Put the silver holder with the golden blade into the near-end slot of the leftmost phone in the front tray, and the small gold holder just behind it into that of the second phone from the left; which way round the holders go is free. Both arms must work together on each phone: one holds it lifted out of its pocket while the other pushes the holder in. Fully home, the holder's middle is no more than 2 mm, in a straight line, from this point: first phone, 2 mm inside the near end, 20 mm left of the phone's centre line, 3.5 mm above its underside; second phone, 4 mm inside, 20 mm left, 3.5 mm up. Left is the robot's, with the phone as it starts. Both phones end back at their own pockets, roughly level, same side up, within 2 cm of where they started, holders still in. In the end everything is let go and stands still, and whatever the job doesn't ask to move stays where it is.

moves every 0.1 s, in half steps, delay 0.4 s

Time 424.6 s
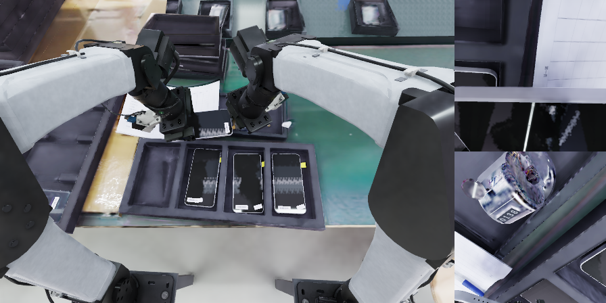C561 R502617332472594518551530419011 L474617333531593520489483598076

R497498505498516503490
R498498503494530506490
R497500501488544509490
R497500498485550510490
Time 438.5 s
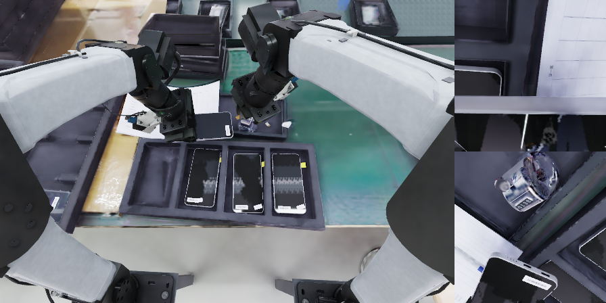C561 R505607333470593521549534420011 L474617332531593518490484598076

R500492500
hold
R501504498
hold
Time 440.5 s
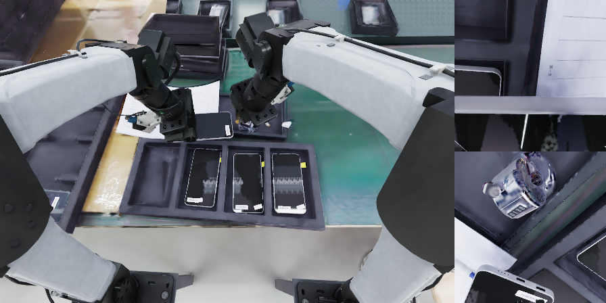C561 R505612332472595517551530420011 L474617332531593518490484598076

R501536498490504497490
R501532498490504497490
R501530498490504497490
R501530498490504497490
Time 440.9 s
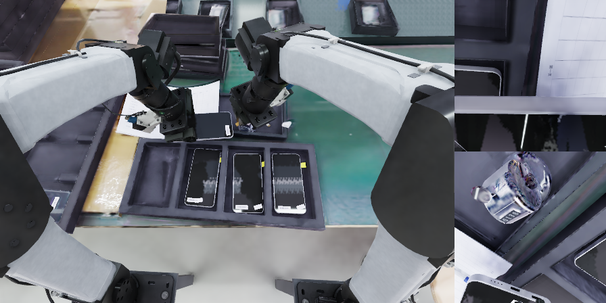C561 R505614332473595516552528419011 L474617332531593518490484598076

R501530498490504497490
R501522498492502498490
R500508500
hold
R500496504
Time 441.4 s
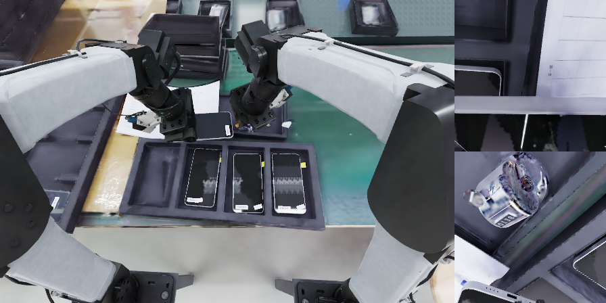C561 R505617332474596513551526418011 L474617332531593518490484598076

R500496504
R500496504
R500496504
R500496504
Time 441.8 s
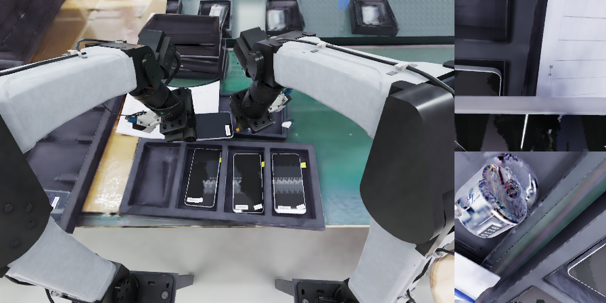C561 R505619332475596511551523417011 L474617332531593518490484598076

R500496504
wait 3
R498500499
R495498497
R493498496
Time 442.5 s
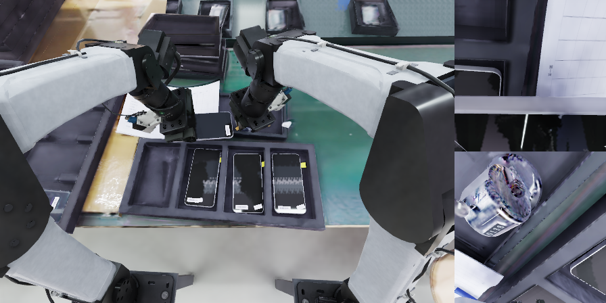C561 R505618332474596512551524417011 L474617332531593518490484598076

R491498495500498500490
R487496495
R485496494
R485498494502496501490
R488500493
R488500493
R488500493500496500490
R488500493
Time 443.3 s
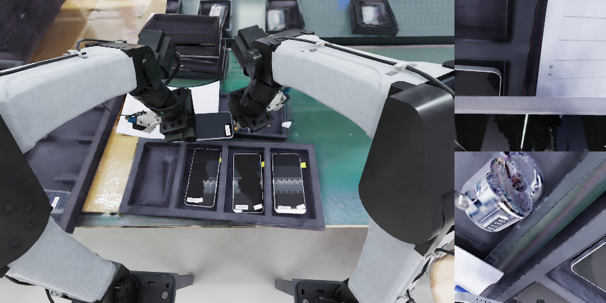C561 R504618332474596512552524418011 L474617332531593518490484598076

R488500493
R488500493500496500490
R486500492
R486500492
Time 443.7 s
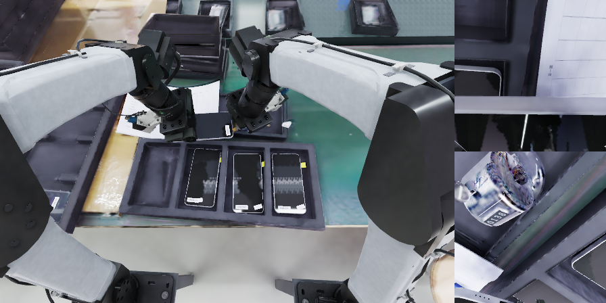C561 R503618331474596511553524418011 L474617332531593518490484598076

R486500492500496500490
R488500493
R488500493
R490500494
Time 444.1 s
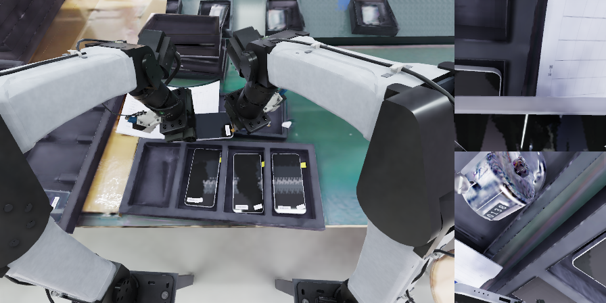C561 R501618330474596511554524419011 L474617332531593518490484598076

R491500495
R491500495
R493500496
R493500496
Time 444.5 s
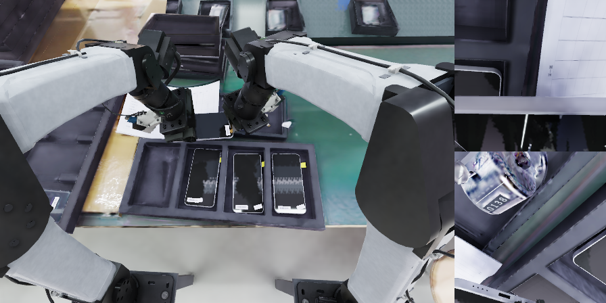C561 R501618330474596511554524419011 L474617332531593518490484598076

R497500498
hold
hold
hold
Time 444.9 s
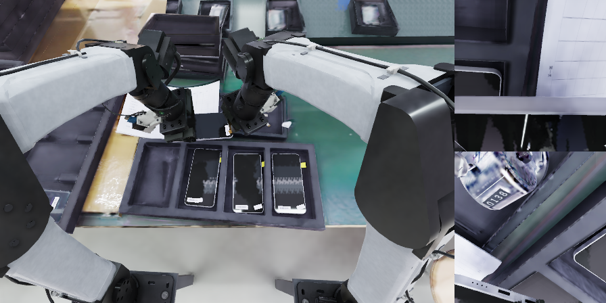C561 R500618329474596511555524420011 L474617332530594518490484598076

R503500502
R509502505501502498490
R512502507502504497490
R516502509503504495490
R519502511503504495490
R522502513504506493490
R522502513504506493490
R521502512504504493490
R519502511504504493490
R519502511504504493490
R519502511504504493490
R519502511504504493490
R516502509503502495490
R512500507
R509500505
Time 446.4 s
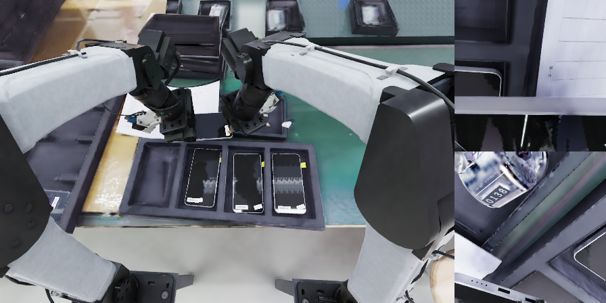C561 R500618330475596511554524419011 L474617332531593518490484598076

R508500507
R504500505
hold
hold
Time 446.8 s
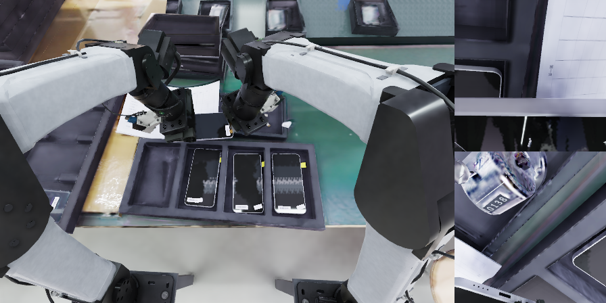C561 R501618330477597512554523419011 L474617332531593518490484598076

hold
hold
R497500498
R501480498502500504490
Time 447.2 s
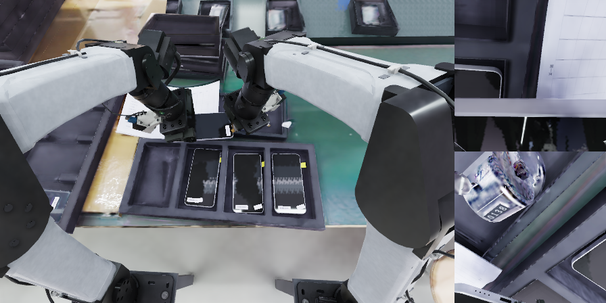C561 R502618331477597513554523419011 L474617332531593518490485598076

R507458500504500505490
R514446499508502507490
R515436502512502511490
R508440498514500512490
R507442495514500512490 L501504498500502496490
R507452488512498511490 L505504496501504491490
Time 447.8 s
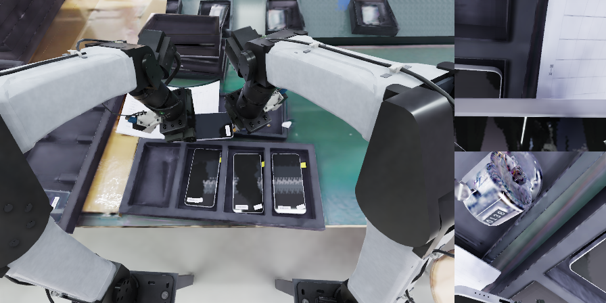C561 R504617331478597512553522418011 L474617332531593518490485598076

R507466483507498511490 L506506494501504491490
R507472481506498510490 L504510486499504490490
R505474480506498510490 L501514482497504489490
R501476478504498509490 L499516478494504490490
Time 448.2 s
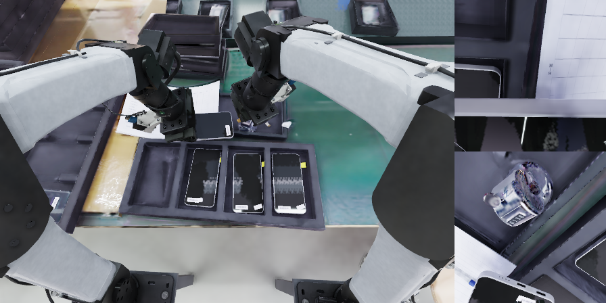C561 R506610334475595520550530419011 L475617333533593519490483598076

R495476476503498511490 L497514482494504494490
R489478475503498511490 L497512485495502497490
R483482474501498510490 L495512485
R478484471499498509490 L495512485
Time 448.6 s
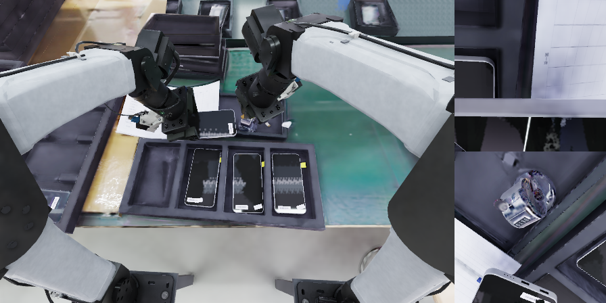C561 R508608334474594524549534420011 L476617333538591519491483598076

R479486472500498507490 L495514485
R483486474500498507490 L495512488
R483486474499498509490 L497506494
R483486474498498508490
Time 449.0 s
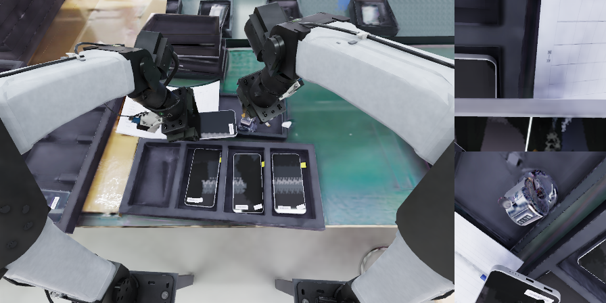C561 R508607334473593525549536420011 L477617333539590519492483598076

R483486474498498508490
R485486475499498506490
R487488479499498506490
R492492486
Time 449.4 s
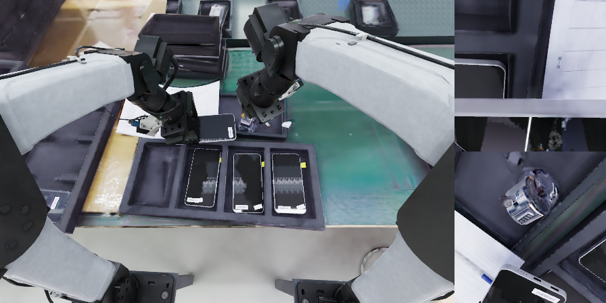C561 R508607334473593526549536420011 L476618331539590517492485599076

R495500493
R499504495
R499502497
hold
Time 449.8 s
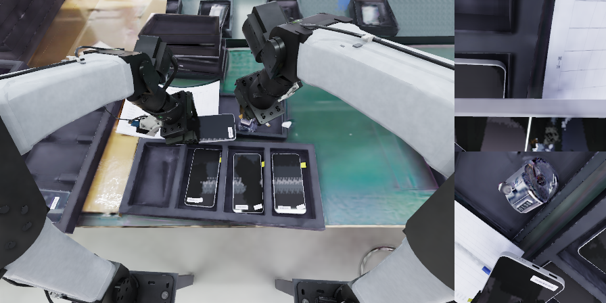C561 R506605331471592526548537421011 L476618331539590517492485599076

hold
hold
R504520500495500497490
R507536500490502494490
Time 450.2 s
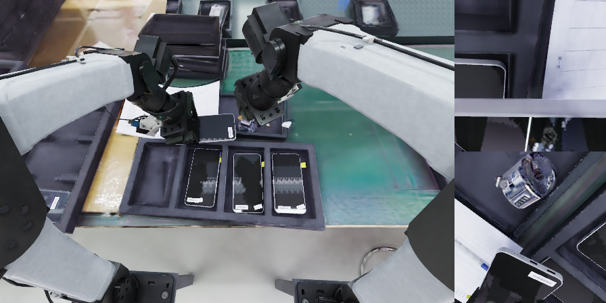C561 R506605331470592525548537420011 L476618331539590517492485599076

R508544498487502495490
R509554501485502494490
R509558501485502494490
R509558501485502494490
R509552501485502494490
R507550500487502495490
R506548501488502493490
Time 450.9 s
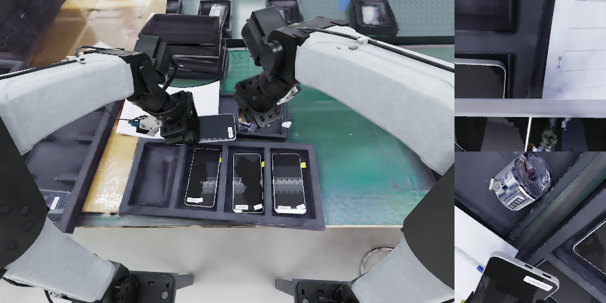C561 R506608330471593522548534419011 L476618331539590517492485599076

R503544502490502494490
R503542502490502494490
R502536501491502495490
R502530501493502496490
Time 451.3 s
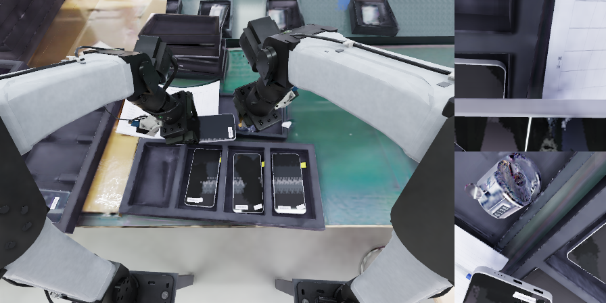C561 R506612330473595518549530418011 L476618331539590517492485599076

R502526501495500497490
R502526501495500497490
R502526501495500497490
R502526501495500497490
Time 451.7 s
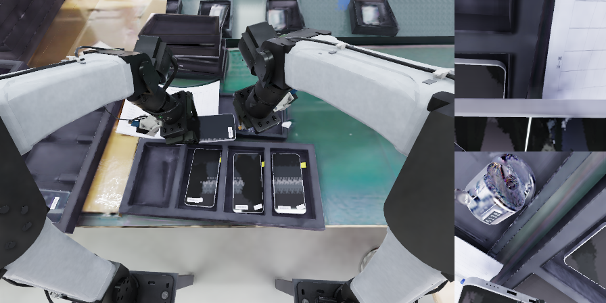C561 R506614330474595516549528417011 L476618331539590517492485599076

R502524501
R502516501
R502508501
hold
hold
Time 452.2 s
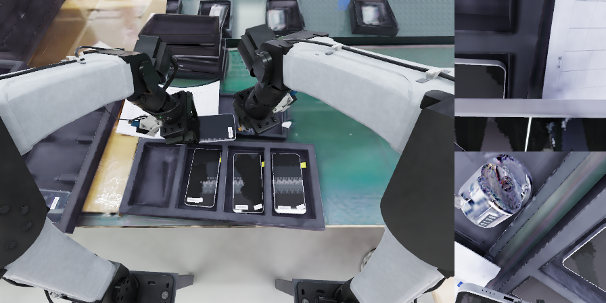C561 R506617330474596515549526417011 L476618331539590517492485599076

R498502499
R495500497
R493498496500498500490
R491498495
R491498495
R491498495500496500490
R491498495
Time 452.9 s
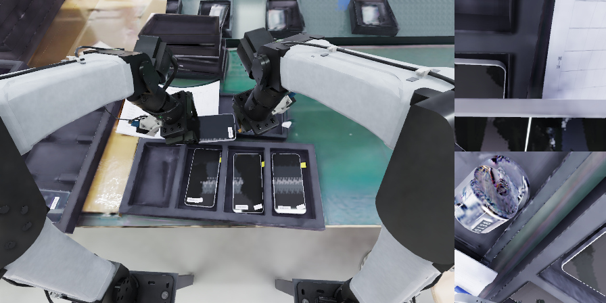C561 R506617330475596514549525417011 L476618331539590517492485599076

R491498495
R491498495
R491498495
R491498495500496500490
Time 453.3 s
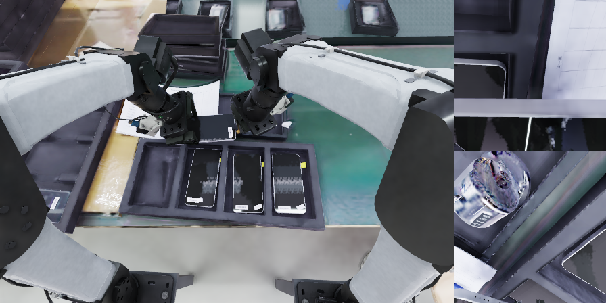C561 R505617329474596514550525417011 L476618331539590517492485599076

R491498495
R490498494
R490498494
R488498493
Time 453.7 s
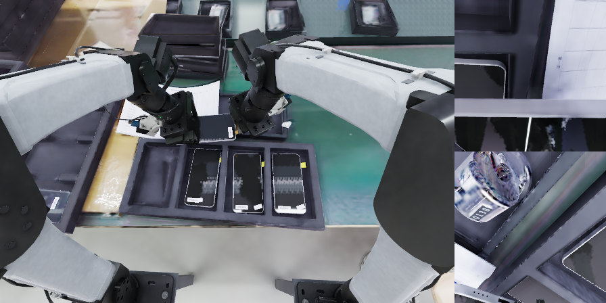C561 R504617328474596513551525418011 L476618331539590517492485599076

R491498495500496500490
R491498495
R491498495
R491498495
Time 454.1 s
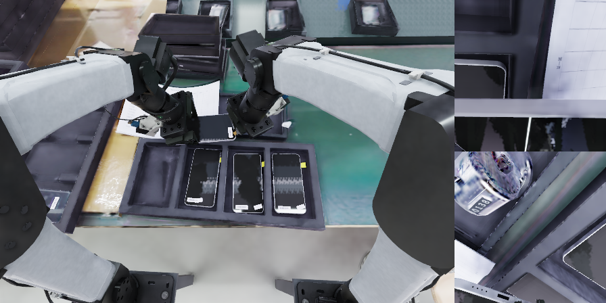C561 R503617328474596513552525419011 L476618331539590517492485599076

R493498496
R495498497
R497498498
R500500500
